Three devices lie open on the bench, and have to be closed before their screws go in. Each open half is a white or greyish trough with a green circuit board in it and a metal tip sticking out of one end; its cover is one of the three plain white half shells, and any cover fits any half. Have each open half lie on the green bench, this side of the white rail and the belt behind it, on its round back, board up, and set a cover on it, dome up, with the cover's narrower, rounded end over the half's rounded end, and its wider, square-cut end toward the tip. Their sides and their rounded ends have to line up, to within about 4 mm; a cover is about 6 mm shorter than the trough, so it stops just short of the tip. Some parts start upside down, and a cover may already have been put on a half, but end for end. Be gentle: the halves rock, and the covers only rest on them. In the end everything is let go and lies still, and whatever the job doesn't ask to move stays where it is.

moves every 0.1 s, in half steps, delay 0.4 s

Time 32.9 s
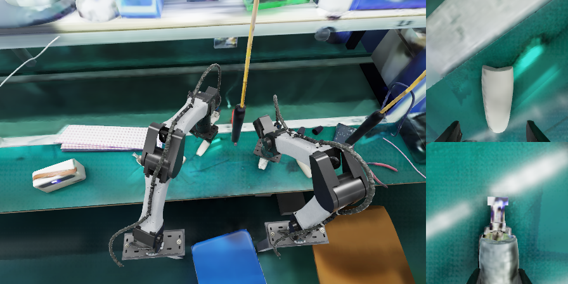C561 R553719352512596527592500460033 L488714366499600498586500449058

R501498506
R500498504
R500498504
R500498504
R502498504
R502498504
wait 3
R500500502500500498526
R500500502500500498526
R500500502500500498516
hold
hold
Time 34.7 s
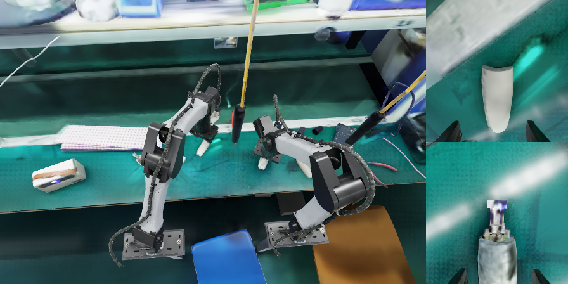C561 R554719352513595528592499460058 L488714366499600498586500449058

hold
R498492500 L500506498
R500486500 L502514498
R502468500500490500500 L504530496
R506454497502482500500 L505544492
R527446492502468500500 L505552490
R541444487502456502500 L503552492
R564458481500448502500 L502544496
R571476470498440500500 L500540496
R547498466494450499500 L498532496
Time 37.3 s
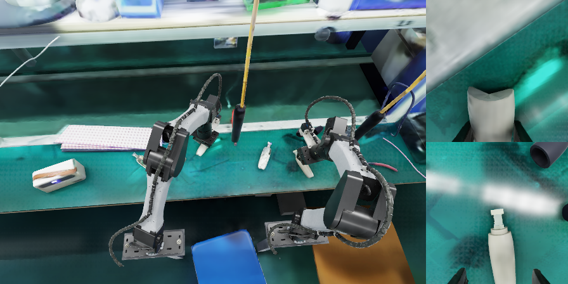C561 R589709346494594533596496529058 L489724365499600498586500449036

R491512493501488510500
R484510497501490510500
R482508496501492510500
R484508497501494510500
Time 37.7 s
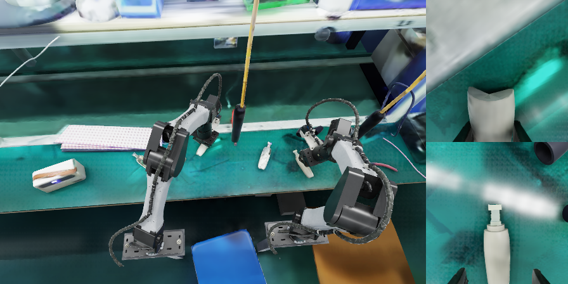C561 R591711345492594532594497535058 L489724365499600498586500449035

R484508497501494510500
R486508497499496510500
R488508495499498506500
R492506495
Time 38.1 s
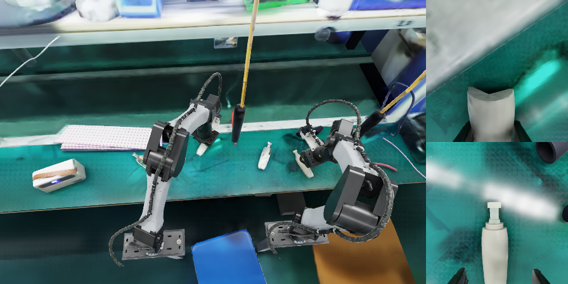C561 R591711345490594532593497537058 L489723366500600499586500449035

R496502496
hold
hold
hold
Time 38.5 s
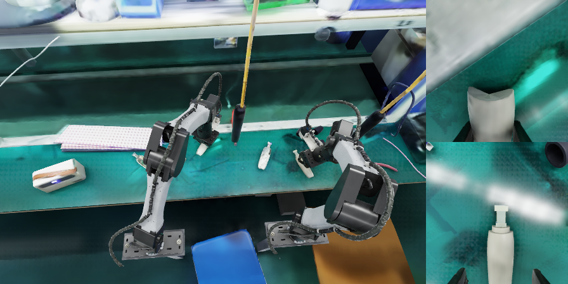C561 R590712345486594531592501539058 L489723366499600498586500449035

L500494500
L500488500
L498472500500490500500
L498458498502482500500
L489446493502470500500
L479438488502460498500
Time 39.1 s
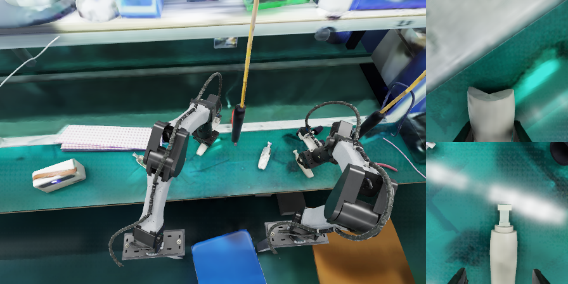C561 R589712344486594531592501539058 L489723366499600498586500449035

L461430483502452498500
L449424482506446499500
L432436476504444498500
L423452467502442500500
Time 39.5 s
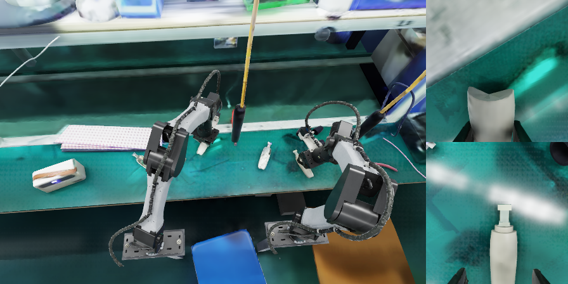C561 R589712345486594532592501539058 L489720365498600496591500459035

L423466463500442500500
L425472463502444498500
L427474466504444498500
L428476470506444499500
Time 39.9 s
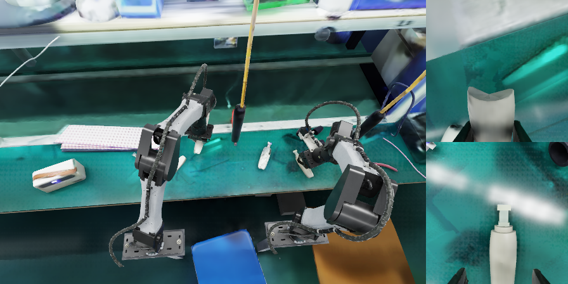C561 R589712345486594532592501539058 L481712362499600498599500483035

L430478476508444499500
L430484476508444499500
L428488476508444499500
L428490474508446499500
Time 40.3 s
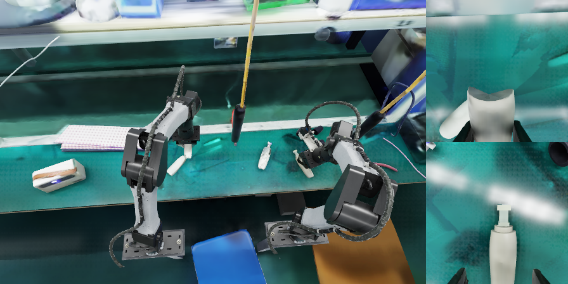C561 R589712345486594532592500539058 L470710356499600495599502511035

L430494476508446499500
L432496474508446499500
L436500476508448501500
L442504479508452501500
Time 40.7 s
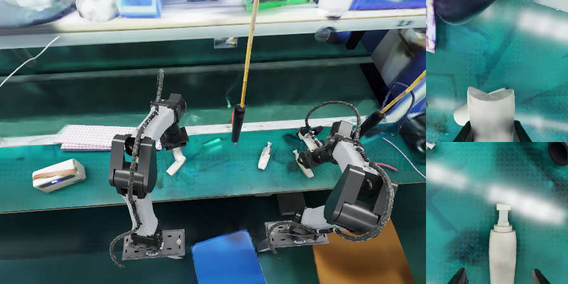C561 R590712345486594532592500539058 L459709351499600495593503537035

L453502484510462501500
L461502489510468501500
L467502491510472501500
L470500493508476501500
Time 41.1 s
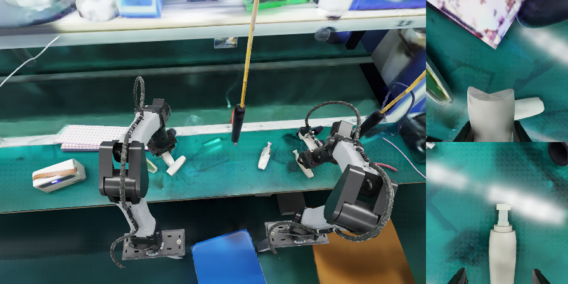C561 R590712345486594532592500539058 L449711347500600495580503560035

L475500492508480501500
L477500492506482501500
L483498492506486501500
L482496494506486501500
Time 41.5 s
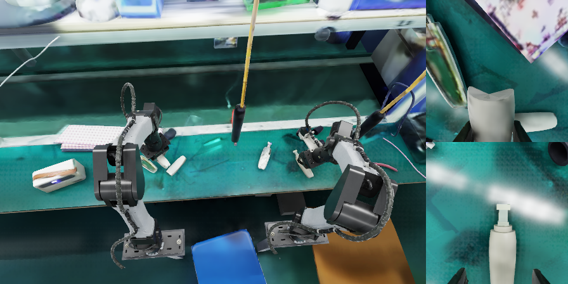C561 R590712345486594532592500539058 L444713345500600496570503571035

L481498492506486501500
L481500490506486501500
L485498491506490501500
L491492493506494501500
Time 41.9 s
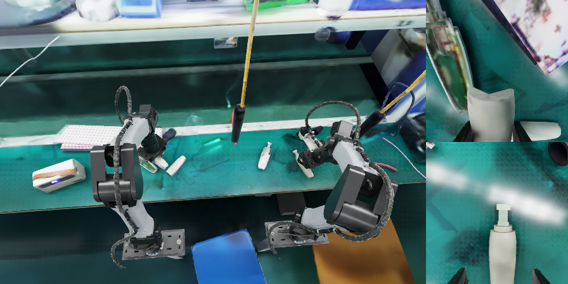C561 R590712345486594532592500539058 L442714344500600496565503576035

L492490497508496501500
L492490497508496501500
L492490495506496501500
L492490495506496501500
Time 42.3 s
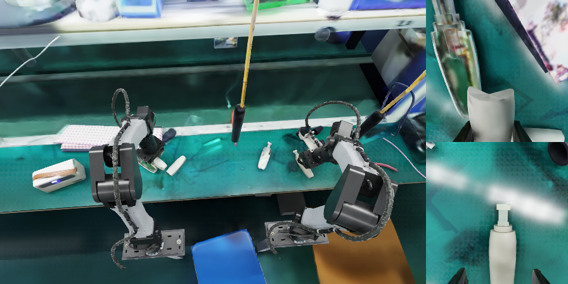C561 R590712345486594532592500539058 L440715344500600496562503578035

L494492497
L496496498
hold
hold
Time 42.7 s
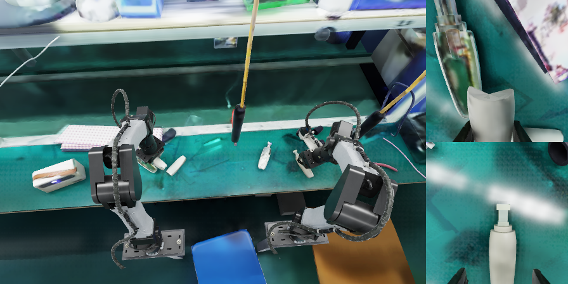C561 R590712345486594532592500539058 L440714343500600498561502579035

hold
hold
L494500499
L486502499
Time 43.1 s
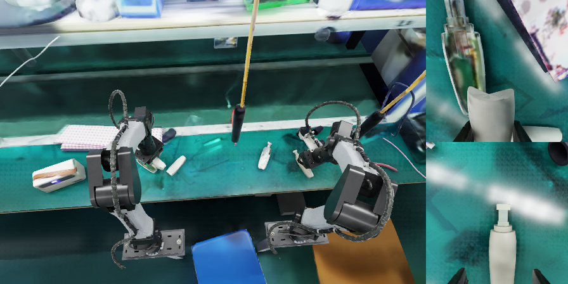C561 R590712345486594532592500539058 L439714343500600499560501580035

L472504500
L464506499
L468506499498504500500
L474510500
L480514500496506500500
L482516502496506500500
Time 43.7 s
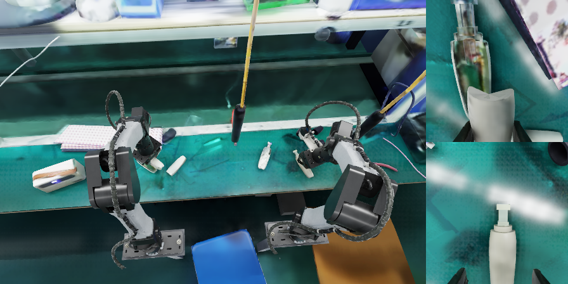C561 R590712345486594532592500539058 L435714343500600500558500581035

L484518503496504498500
L488522503496504498500
L492524503496504498500
L498524504496506500500
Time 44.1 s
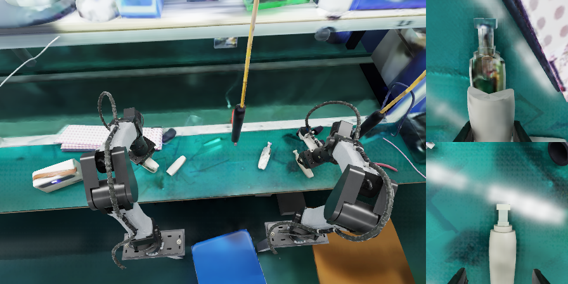C561 R590712345486594532592500539058 L431714343500600500558500582035

L500524502496506500500
L500524500496506498500
L502522498496506498500
L502520496494504497500
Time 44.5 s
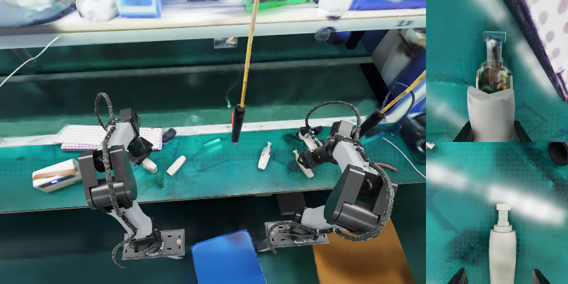C561 R590712345486594532592500539058 L429715343500600500558500582035

L502518496494504497500
L502518496494504497500
L502516496494504497500
L502514498
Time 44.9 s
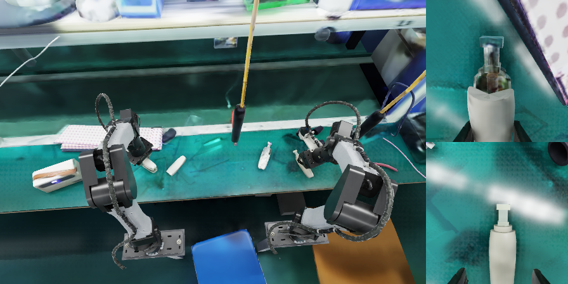C561 R590712345486594532592500539058 L429716343500600501558499581035

L502506498
hold
hold
hold
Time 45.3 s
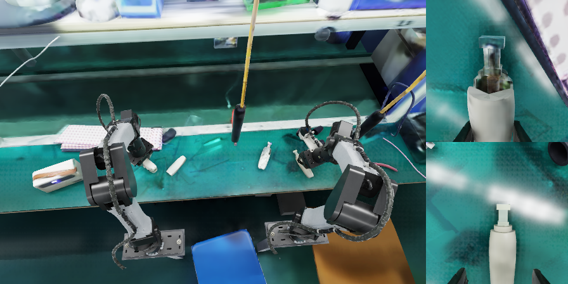C561 R590712345486594532592500539058 L429718343500600498559501581035

L500498502500500500523
L500498502500500500523
L500500502500500500515
hold
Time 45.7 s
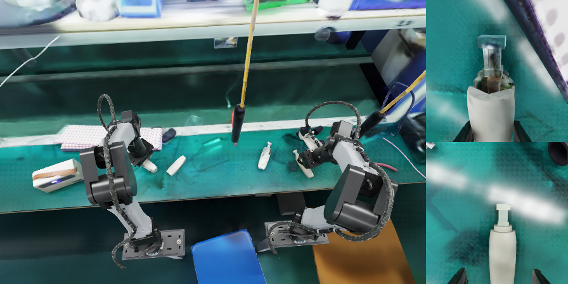C561 R590712345486594532592500539058 L429719343501600498560501580035

hold
hold
hold
hold
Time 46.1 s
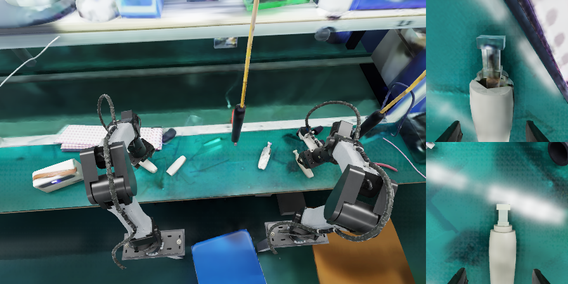C561 R590712345486594532592500539058 L429719343501600498560501580057

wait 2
R502510500 L500490502
R504520498 L500484500502502500500
R506538497 L502468498506508499500
R509556493 L502456496510516497500
R507564493 L513444493521528494500
R504560498 L521438492529536490500
R502544504 L538448483531544489500
R502534504 L550462478531546489500
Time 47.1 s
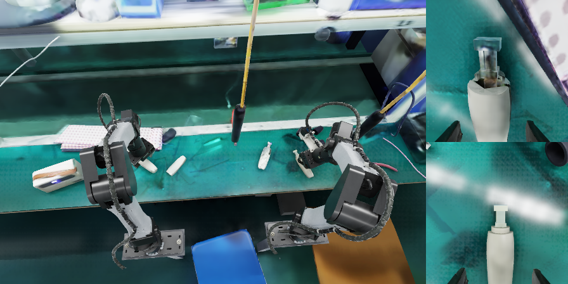C561 R590715344487594532593500538058 L429717343501600499562500579057

R500524502502498500495 L554472479531548491500
R498520500500498502495 L553474486535548491500
R498518496498498502494 L551474494539550493500
R497518494498498502494 L548476498541552493500
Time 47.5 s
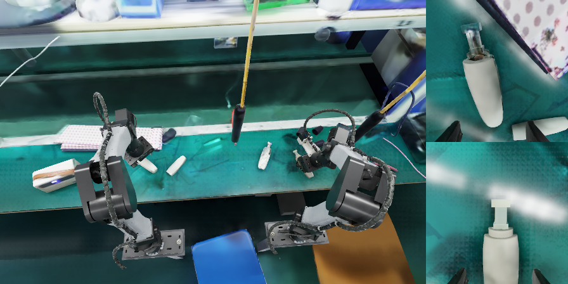C561 R591721344487594532593500538058 L433709341507599511574487566057

R497516494498498502494 L548476498541552495500
R497516492498498504494 L548476500543552496500
R497514494496498504494 L548474500543552496500
R496508496498498502494 L548474500545552496500
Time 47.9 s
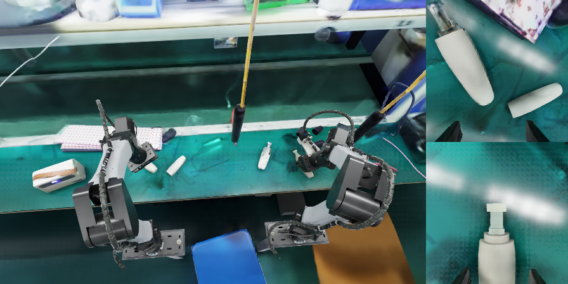C561 R591721345488594533593499538050 L439706337515596523585476546057

R494502499500498502494 L548474500545552496500
R496498502502498500494 L546474500545552496500
R498498500500498500494 L546474500546550498500
R498498500500500500494 L546472500548550500500
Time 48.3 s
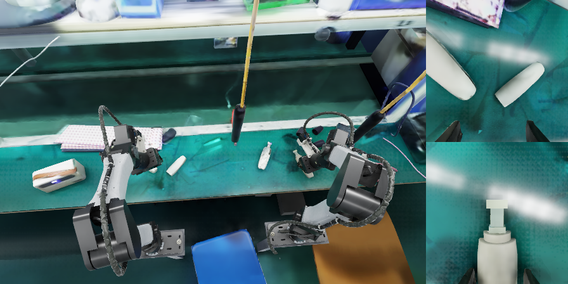C561 R591724344487594531593500538041 L445703335524591534592468521057

R498498500500500500494 L546472498550548502500
R500500500500500500495 L544470500550548502500
R500500498500500500495 L544470500552548502500
R500498500500500500507 L544470500552550502500
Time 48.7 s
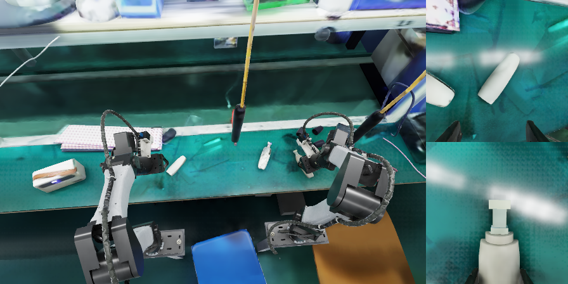C561 R591724344486594532592500538035 L451701334534584543594465494057

L546470498552550502500
L547468496552550502500
L547468496552548502500
L547468494552548502500
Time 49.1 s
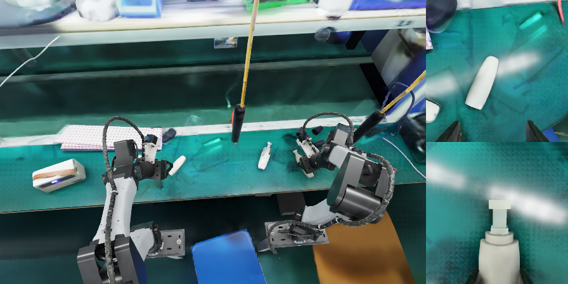C561 R591724344486594532592500538034 L456698332543575550590470468057

L547468494554548503500
L547468492556546503500
L547468492558544503500
L547466490558544503500
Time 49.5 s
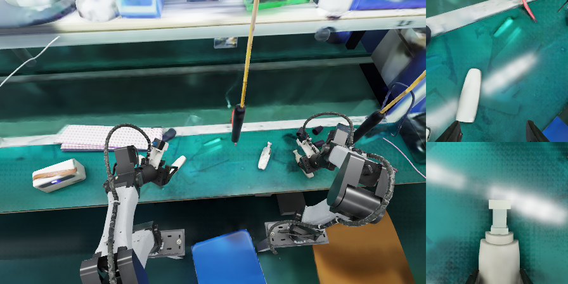C561 R591724344486594532592500538034 L461695331552566554581480445057

L547464490558544505500
L547464490560544505500
L547464488560544505500
L547466486560544505500
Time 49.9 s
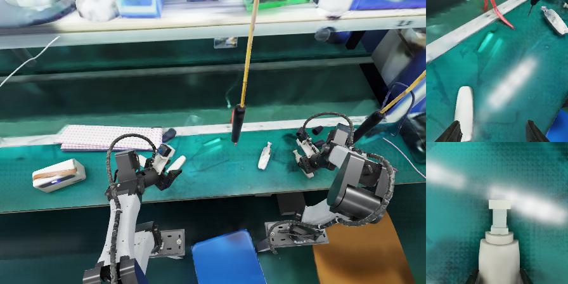C561 R591724344486594532592500538034 L466693329561555556570495429057

L545464486560544505500
L546466484560544503500
L546466482560542503500
L546466480560542503500
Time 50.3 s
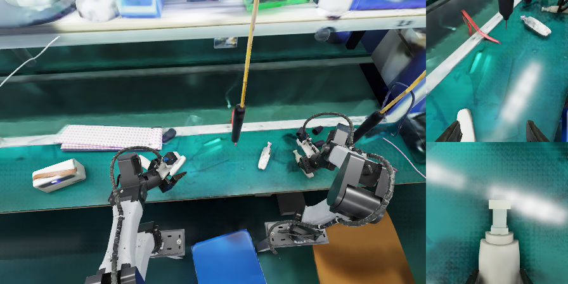C561 R591724344486594532592500538034 L472690328570545556556515418057

L546464480562540503500
L544464480564540503500
L542466479564538503500
L542466479564536503500
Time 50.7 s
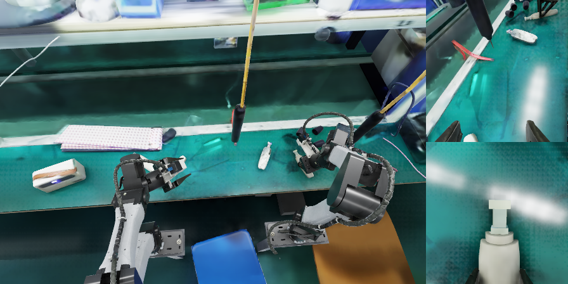C561 R591724344487594532592500538034 L477687326579535551540535415057

L540464477564536503500
L540466477564536501500
L538468477562536501500
L538470475564536501500
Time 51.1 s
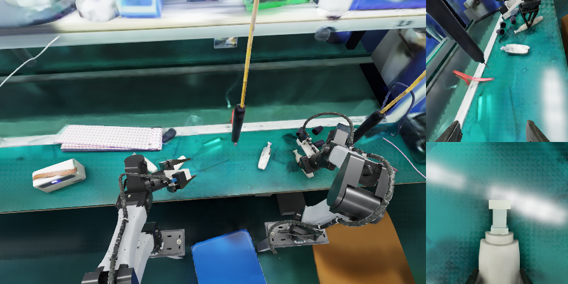C561 R591723344487594532592500538034 L483684325586524546526557422057

L538466473566534502500
L539466471566534502500
L537468469566532502500
L535470471566530500500
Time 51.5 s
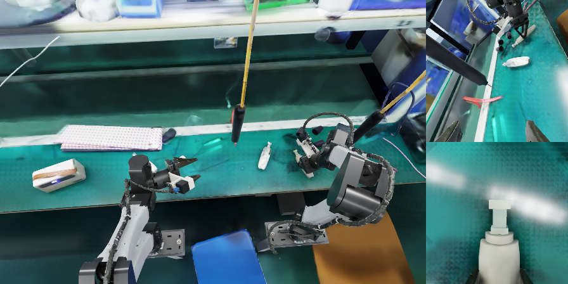C561 R591723344487594532592500538034 L488681323592516537513575435057

L533472471564530499500
L531472470560528499500
L524472472552522498500
L520474476546520498500
